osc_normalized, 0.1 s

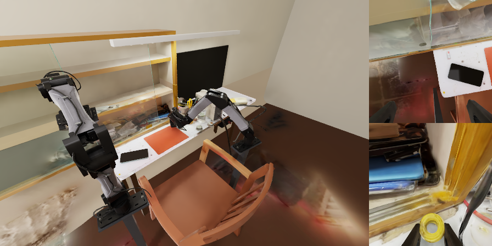R 466 -99 17, 87 -18 -46, -20 -98 1, 30. L 273 444 307, 48 0 -88, 0 -100 0, 90. Camera -402 326 689, 70 -42 -58, -51 -86 0

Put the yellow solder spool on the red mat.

[-0.013, 0.005, 0.036, 0.013, -0.011, 0.009, 0.58, 0.000, 0.000, 0.000, 0.000, 0.000, 0.000, -0.96]
